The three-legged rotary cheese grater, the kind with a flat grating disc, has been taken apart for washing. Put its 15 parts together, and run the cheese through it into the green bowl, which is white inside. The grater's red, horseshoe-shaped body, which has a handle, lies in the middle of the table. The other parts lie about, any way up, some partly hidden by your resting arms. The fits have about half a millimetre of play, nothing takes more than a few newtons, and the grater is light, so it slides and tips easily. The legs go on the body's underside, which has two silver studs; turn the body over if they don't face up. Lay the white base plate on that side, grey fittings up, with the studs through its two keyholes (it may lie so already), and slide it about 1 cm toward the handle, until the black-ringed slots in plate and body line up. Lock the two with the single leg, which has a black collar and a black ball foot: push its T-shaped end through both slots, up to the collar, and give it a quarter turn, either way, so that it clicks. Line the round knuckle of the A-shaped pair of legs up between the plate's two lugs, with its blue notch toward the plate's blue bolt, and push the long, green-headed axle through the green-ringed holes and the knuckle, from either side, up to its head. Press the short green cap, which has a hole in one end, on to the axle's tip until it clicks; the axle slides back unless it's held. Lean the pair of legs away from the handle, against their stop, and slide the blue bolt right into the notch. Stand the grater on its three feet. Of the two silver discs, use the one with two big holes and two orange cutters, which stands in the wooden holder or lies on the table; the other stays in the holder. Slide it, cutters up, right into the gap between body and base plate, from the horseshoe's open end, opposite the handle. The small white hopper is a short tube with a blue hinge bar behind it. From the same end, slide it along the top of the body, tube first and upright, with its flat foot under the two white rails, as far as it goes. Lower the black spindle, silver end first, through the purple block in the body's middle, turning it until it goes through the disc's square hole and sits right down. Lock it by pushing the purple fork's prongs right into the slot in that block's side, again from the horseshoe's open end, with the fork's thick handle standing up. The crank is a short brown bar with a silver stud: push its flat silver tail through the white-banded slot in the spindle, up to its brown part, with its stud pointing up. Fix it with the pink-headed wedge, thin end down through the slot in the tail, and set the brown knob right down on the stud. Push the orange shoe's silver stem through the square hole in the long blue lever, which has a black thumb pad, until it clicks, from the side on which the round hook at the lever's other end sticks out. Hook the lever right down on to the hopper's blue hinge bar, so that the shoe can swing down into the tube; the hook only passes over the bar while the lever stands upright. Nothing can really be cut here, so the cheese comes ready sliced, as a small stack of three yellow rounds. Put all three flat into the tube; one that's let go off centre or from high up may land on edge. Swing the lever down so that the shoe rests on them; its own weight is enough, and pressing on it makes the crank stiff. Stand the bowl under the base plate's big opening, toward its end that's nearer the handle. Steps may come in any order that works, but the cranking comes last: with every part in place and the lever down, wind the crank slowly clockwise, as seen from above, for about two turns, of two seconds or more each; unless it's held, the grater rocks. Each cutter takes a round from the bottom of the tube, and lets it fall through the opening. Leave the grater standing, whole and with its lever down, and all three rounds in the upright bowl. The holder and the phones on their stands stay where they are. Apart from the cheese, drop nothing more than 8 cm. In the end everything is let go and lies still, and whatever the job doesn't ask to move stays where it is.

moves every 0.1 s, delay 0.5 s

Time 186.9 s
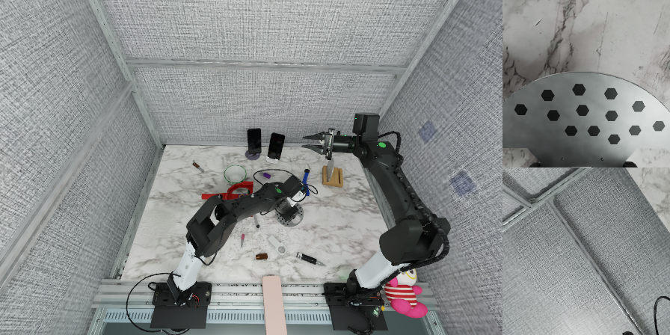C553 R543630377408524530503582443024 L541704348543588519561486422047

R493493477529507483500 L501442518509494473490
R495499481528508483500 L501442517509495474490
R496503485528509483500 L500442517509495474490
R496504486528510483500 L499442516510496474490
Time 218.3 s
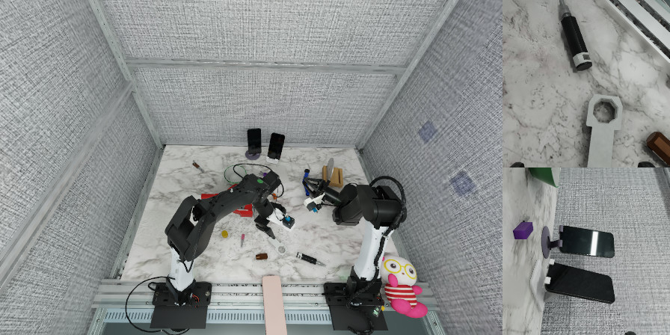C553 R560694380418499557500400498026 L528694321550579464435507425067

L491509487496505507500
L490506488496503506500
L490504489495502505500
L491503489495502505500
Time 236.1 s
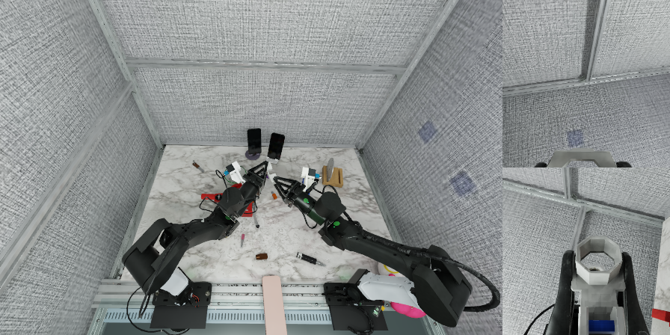C553 R519649349424491565508597523046 L519646359562478575491403478040

R510507493 L492500507499494499490
R511507491 L494500505499495499490
R511506491 L496500504499497499490
R508506493 L498500502
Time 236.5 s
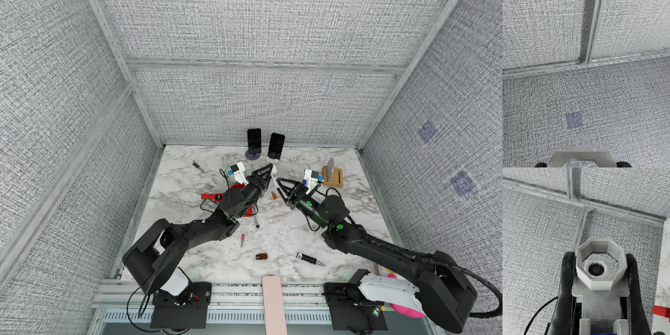C553 R522648346424489565507597524058 L517646361561478576492403478040

R506507495
R505507496
R504507496
R504506496
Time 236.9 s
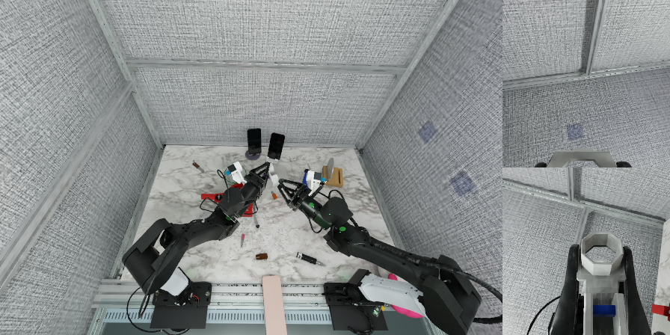C553 R523648345425489565507597524058 L514646363556478579492403478040

R503504497
R502502498
hold
hold
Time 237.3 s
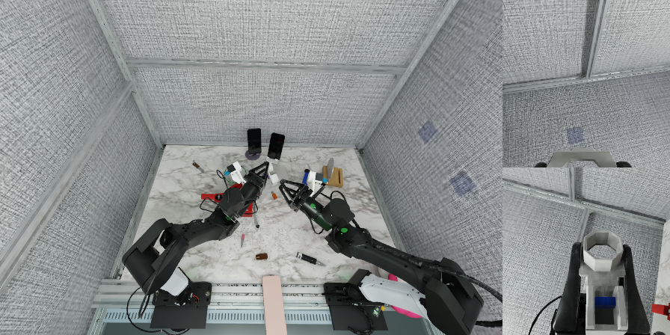C553 R524649345425489565507597524058 L514646363556478580492403478040

hold
hold
hold
R497499502
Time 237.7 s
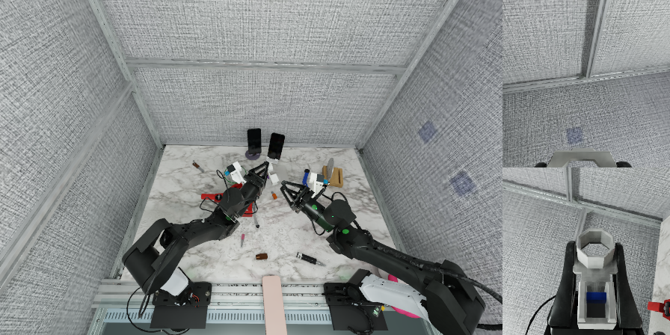C553 R525650344425490565507597523058 L514646363556478580492403479040

R494499504
R490498507500499500500
R487496510
R486491511
R487486509502499502500
R488485507502499502500
R489484507503499502500
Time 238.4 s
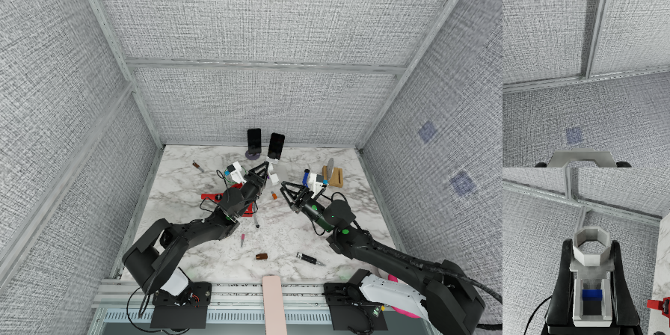C553 R525652345424492565508597522058 L514646363556478580492403479040

R488487507502499502500
R487490507
R489490505
R492489503
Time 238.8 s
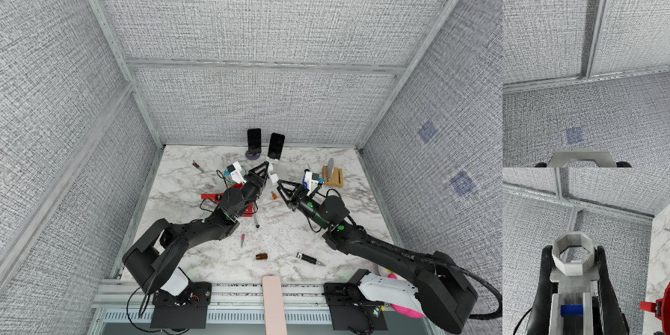C553 R522652348424494565509598520058 L514646363556478580492403479040

R494488502503499502500
R494489502503500502500
R494489502502500502500
R494489502503500502500
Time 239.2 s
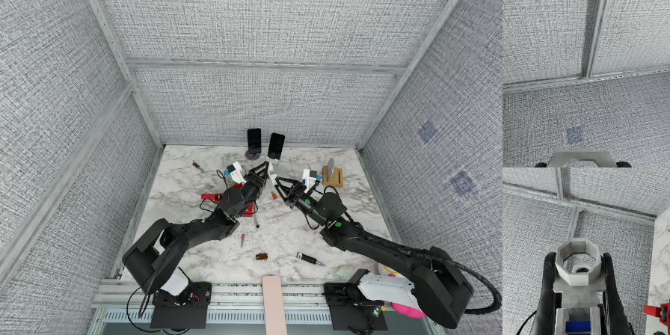C553 R520652349424494565509598519058 L514646363556478580492403479040

R496489501
R499493501
R500496501
R500498501
hold
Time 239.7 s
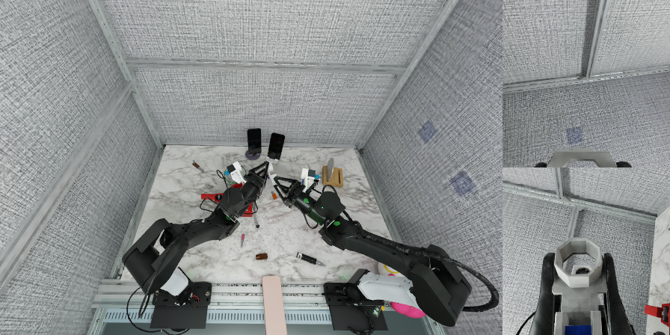C553 R519651350423493564509598520058 L514646363556478580492403479040

hold
hold
hold
R500500500500499499460
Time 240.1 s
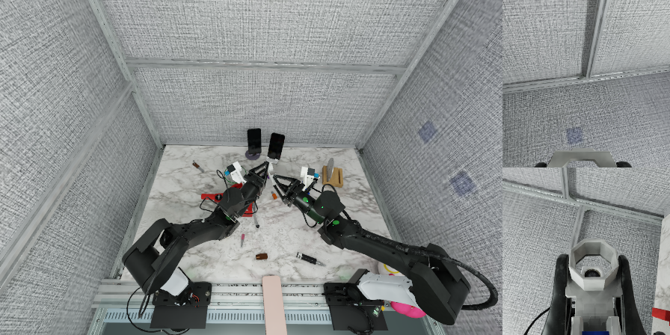C553 R519649350424491564507597522058 L514646363556478580492403479040

R500500500500499499460
R500501500500499499461
R499501499500499499475
R499501499500499499476
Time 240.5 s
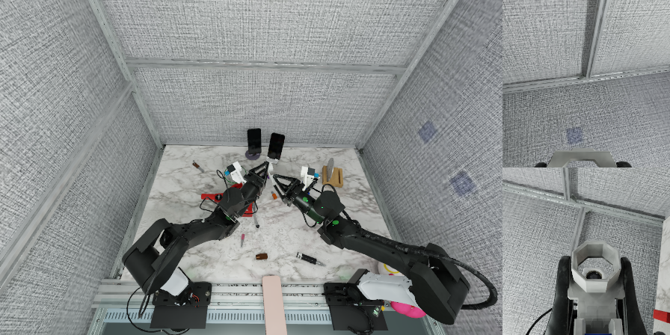C553 R519649350424491565507597522058 L514646363556478580492403479040

R499501499500499499476
hold
hold
hold
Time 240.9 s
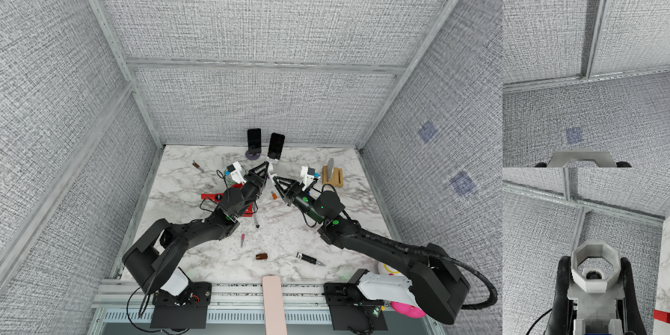C553 R519649350424491565507597522026 L514646363556478580492403479040

hold
L500501500500500500514
L500501500500500500514
L500501500500500500513
hold
L496502496
R501499501 L491503492
L486504488
L483506486
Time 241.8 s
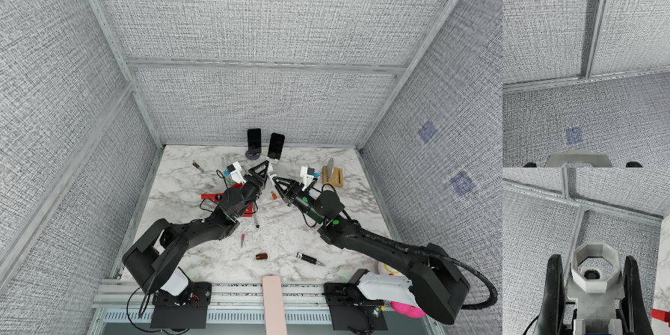C553 R518649350423492564509597522026 L514646363556478580492403479053

L486505489
L489505490
L491506491
L491506490
